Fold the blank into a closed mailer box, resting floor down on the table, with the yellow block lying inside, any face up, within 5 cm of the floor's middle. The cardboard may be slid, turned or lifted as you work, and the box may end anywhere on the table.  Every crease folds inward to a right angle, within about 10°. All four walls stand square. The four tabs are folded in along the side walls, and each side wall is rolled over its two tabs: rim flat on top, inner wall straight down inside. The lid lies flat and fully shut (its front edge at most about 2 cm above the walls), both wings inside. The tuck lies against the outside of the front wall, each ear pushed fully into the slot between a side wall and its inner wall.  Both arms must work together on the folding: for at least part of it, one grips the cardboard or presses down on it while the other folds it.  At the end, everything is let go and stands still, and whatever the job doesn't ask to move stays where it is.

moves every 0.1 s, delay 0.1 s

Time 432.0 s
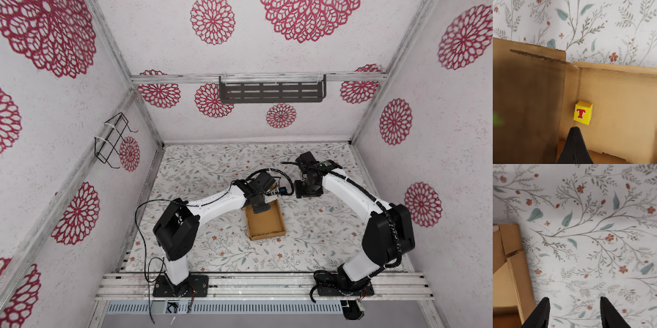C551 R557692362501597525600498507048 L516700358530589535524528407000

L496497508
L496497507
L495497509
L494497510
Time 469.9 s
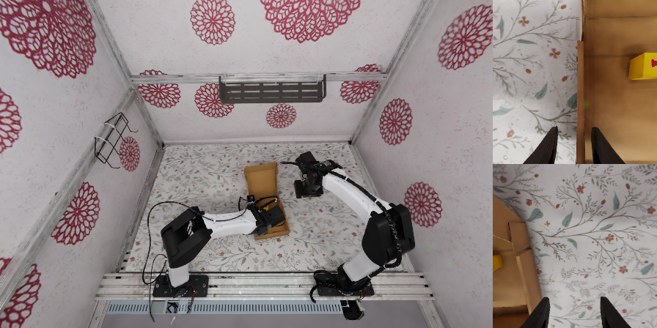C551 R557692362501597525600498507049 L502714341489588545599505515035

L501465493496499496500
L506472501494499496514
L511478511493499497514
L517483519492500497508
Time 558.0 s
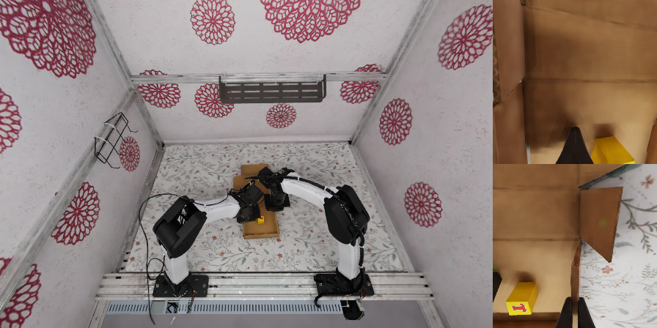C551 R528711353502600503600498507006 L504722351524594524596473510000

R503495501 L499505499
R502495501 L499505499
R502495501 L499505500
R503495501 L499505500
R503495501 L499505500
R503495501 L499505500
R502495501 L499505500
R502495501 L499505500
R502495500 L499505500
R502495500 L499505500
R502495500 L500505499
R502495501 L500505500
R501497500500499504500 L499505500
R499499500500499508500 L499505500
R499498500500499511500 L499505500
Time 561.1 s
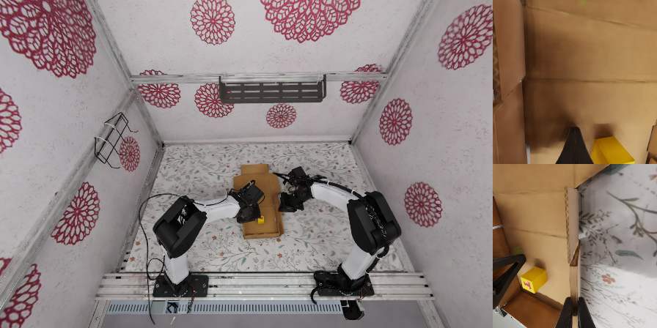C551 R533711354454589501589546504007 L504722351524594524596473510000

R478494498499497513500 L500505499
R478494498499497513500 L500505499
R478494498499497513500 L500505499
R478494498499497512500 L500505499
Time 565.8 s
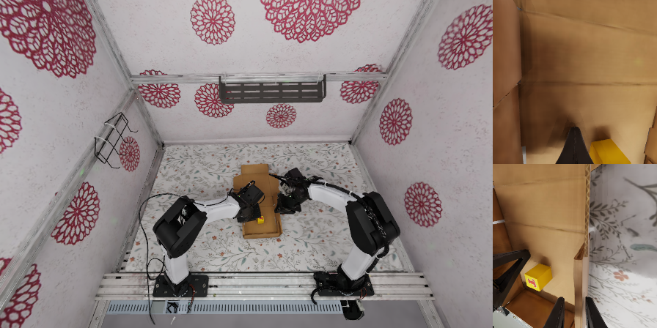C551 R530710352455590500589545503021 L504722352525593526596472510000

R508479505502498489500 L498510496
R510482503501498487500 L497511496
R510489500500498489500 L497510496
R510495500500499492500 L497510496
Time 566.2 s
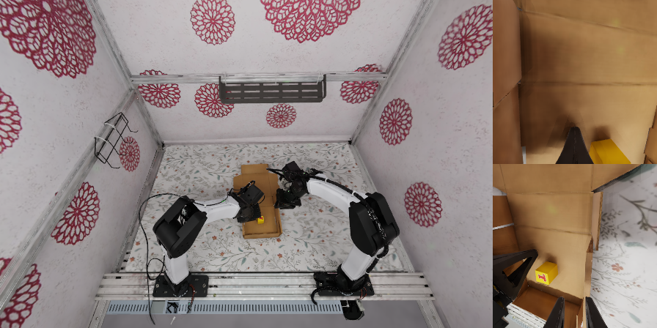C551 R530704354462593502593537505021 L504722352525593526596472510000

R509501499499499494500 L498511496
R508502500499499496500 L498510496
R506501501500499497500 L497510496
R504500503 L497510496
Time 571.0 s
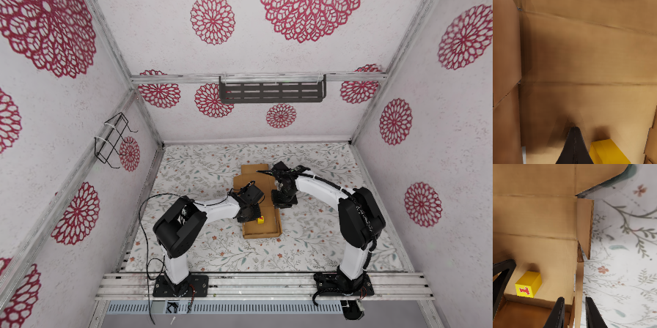C551 R531707355483599502598516507021 L504722352525593526596472510000

R500510496 L498510496
R500509497 L498510496
R500508497 L498510496
R500508497 L497511496
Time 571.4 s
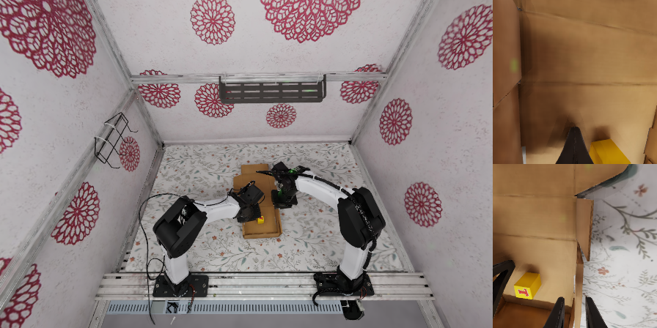C551 R531708355483599502598516507021 L504722352525593526596472510000

R500507496 L497511496
R500507496 L498510496
R500507496 L497510496
R501507496 L498510496
R501507497 L497510496
R501505497 L497510496
R500504498 L498510496
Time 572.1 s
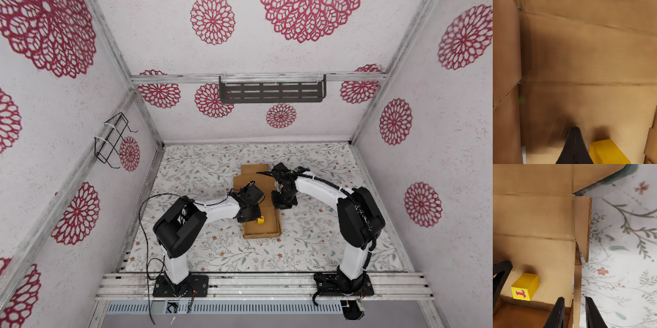C551 R531709355484599501598516507021 L504722352525593526596472510000

R499504498 L497510496
R500504498 L498510496
R500504498 L498511496
R500504498 L498510496
R500504498 L497510496
R500504498 L497510496
R500503498 L497511496
R500502499 L497510496
L497510496
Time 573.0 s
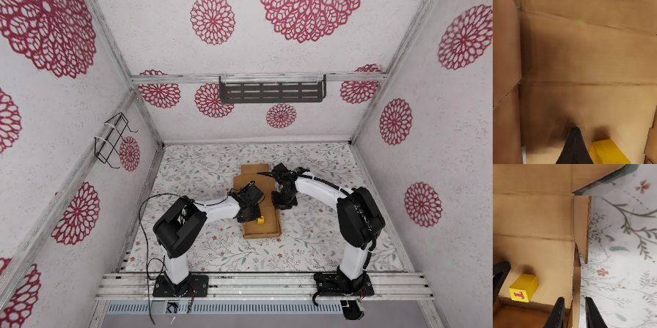C551 R531709354484599501598516507021 L504722352525593526596472510000

L498510496
L497511496
R500501499500500500495 L497510496
R500501499500500500495 L497510496
R500502499500500500495 L497510496
L497510496
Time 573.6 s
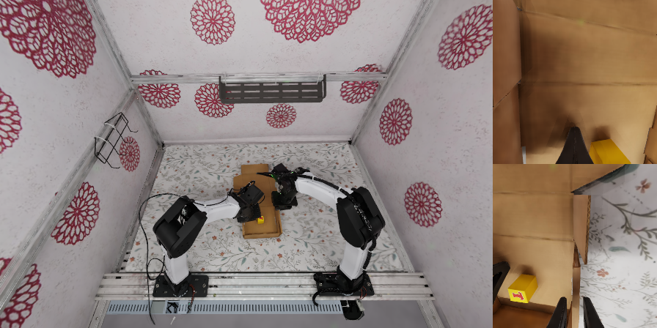C551 R531710354484599501598516507017 L504722352525593526596472510000

R500501500500500500495 L498511496
R500500500500500500495 L498510496
L497510496
L497511496
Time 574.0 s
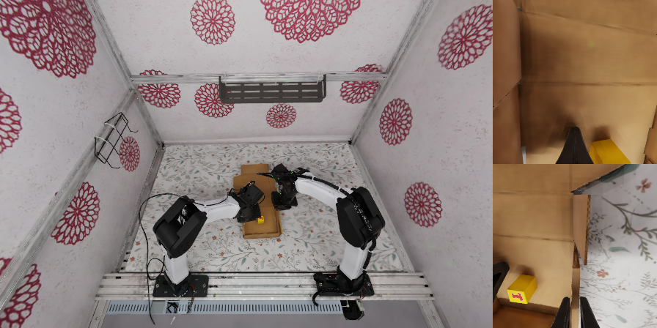C551 R531710354484599501598516507011 L504722352525593526596472510000

L497510496
L498510496
R500500500500500500495 L498510496
R500500500500500500495 L497510496
R500500500500500500495 L497510496
R500500500500500500495 L497511496
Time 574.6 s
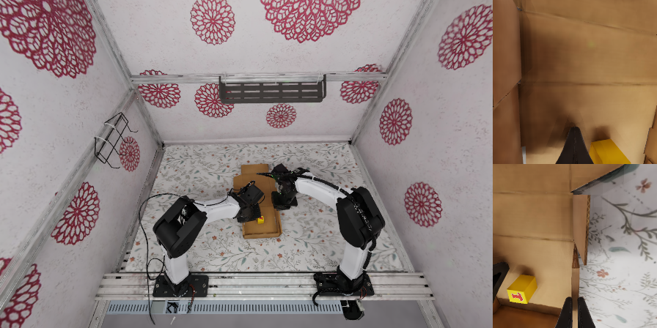C551 R531710354484599501598516507006 L504722352525593526596472510000

R500500500500500501495 L498510496
R500500500500500500508 L498510496
L498510496
L497510496
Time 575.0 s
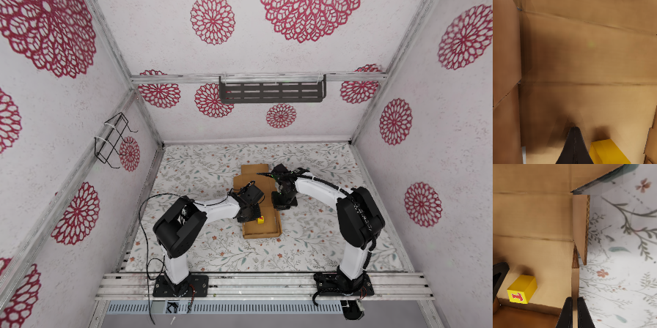C551 R531710354484599501598516506006 L504722352525593526596472510000

L497510496
L497511496
L497511496
L497510496
L497510496
L497511496
L498510496
L498510496
L497511496
L497510496
L497511496
R499500500500500503500 L497510496
R499500500500500505500 L498510496
R498500500500499508500 L497511496
R496500499500499510500 L497510496
R495500499499499511500 L497510496
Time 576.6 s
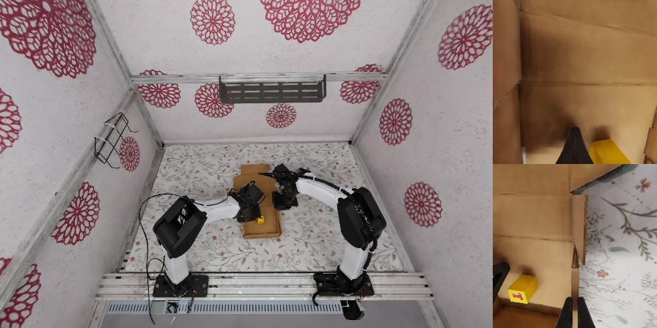C551 R532710354481598502598519506006 L504722352525593526596472510000

R494499499499498511500 L497510496
R493499499499498512500 L497511496
R491499498499498512500 L498510496
R490499498499498513500 L498510496
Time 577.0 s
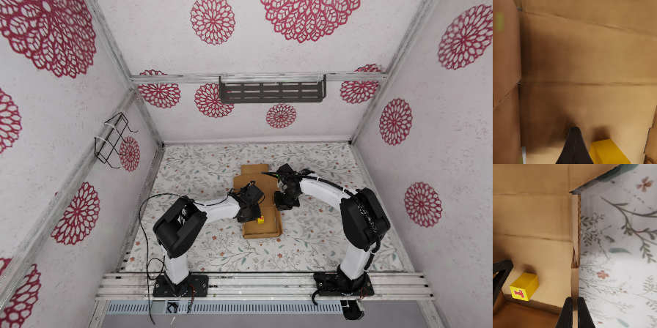C551 R532710354475597501597525505006 L504722352525593526596472510000

R489498498499498514500 L497511496
R488498499499499514500 L497510496
R487498499499499515500 L498510496
R487497499499499512500 L497510496
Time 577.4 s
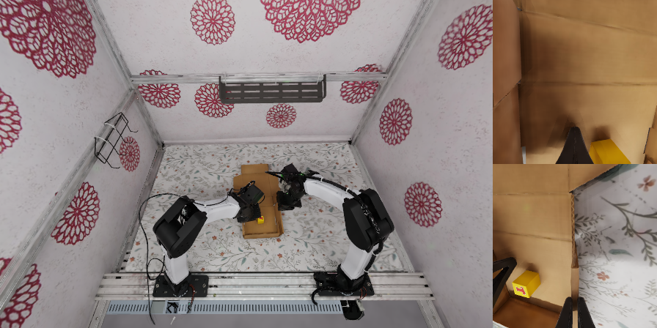C551 R533711355468595501595532505006 L504722352525593526596472510000

R486497499500499511500 L497510496
R486497499500499509500 L497511496
R486497499500499509500 L497510496
R486497499500499508500 L498510496
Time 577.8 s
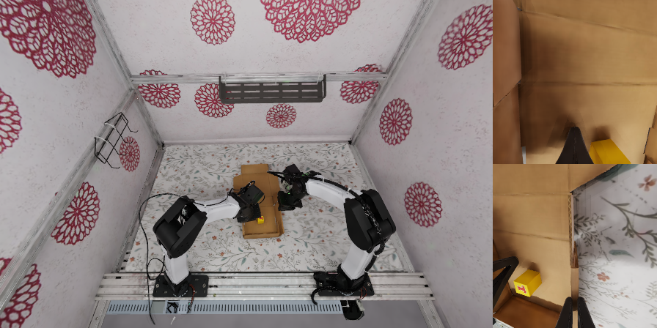C551 R533711355466594501594534505006 L504722352525593526596472510000

R486497499500498508500 L497511496
R486497499500498508500 L497511496
R486497499500499508500 L497510496
R486497499499499508500 L498510496
R486497499499499508500 L497510496
R486497499500498508500 L497511496
R486497499500499508500 L497510496
R486497499500499508500 L497510496
R486497499499499508509 L498510496
R485497499499499509500 L497510496
R485497499500499509500 L497510496
R485497499500499509500 L497510496
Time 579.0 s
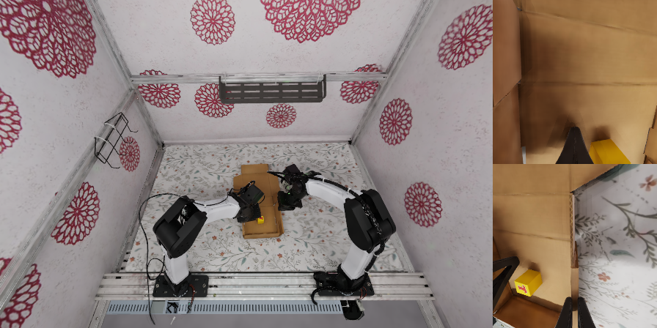C551 R533711354465594501594535505007 L504722352525593526596472510000

R486498499500499508500 L497510496
R487498499499499508500 L497511496
R487498499499499508500 L497510496
R487498499499499508500 L498510496
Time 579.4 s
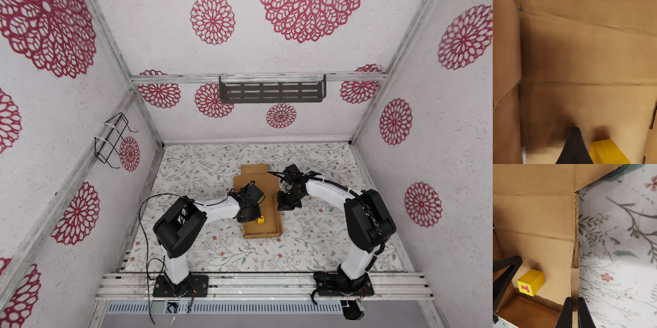C551 R532710354464593501593536505007 L504722352525593526596472510000

R487498499499499508500 L497510496
R487498499499499508500 L497510496
R488498499499499508514 L497510496
R488498499499499508500 L497510496
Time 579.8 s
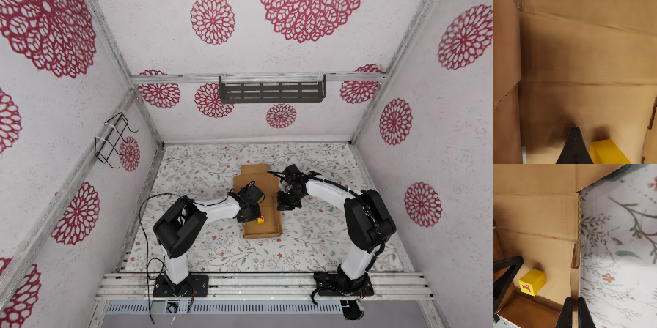C551 R532710354462593501593538505009 L504722352525593526596472510000

R489498499499499507496 L498510496
R491497499500500505489 L497510496
R493497499500500505494 L497510496
R493497499499500505500 L497510496
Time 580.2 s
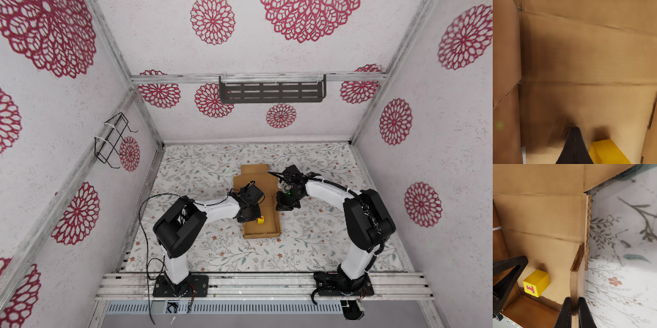C551 R530711354460591500591540505008 L504722352525593526596472510000

R493497499500499505500 L498510496
R493497499500500505500 L497511496
R493496499500500505500 L497510496
R494497499500500504500 L497510496
R494497499500499504500 L497510496
R494497499500499504500 L497510496
R494497499500500504500 L497510496
R494497499500500504500 L497510496
R494496499500499504500 L497510496
R494497499500499504500 L497510496
R494497499500500504500 L497510496
R494497499500499504500 L497510496
R494497499500500504500 L497510496
R496499499500500504512 L497510496
R499501500500499503512 L498510496
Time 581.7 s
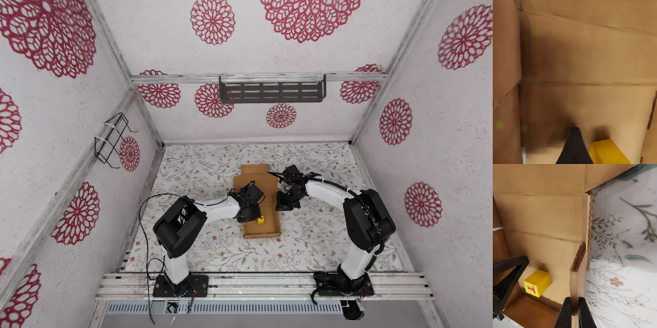C551 R530711354459591500591541505010 L504722352525593526596472510000

R501503500500499502507 L497510496
R502503501 L497510496
R506504501500499503500 L497510496
R511503501500499504500 L497511496
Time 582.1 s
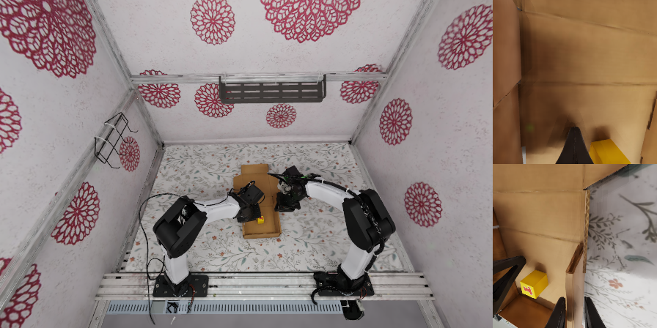C551 R531712354459591500591541506019 L504722352525593526596472510000

R512502502500500504500 L497510496
R512501502500499504500 L497511496
R510500502501499503500 L497510496
R509499502501499503500 L498510496
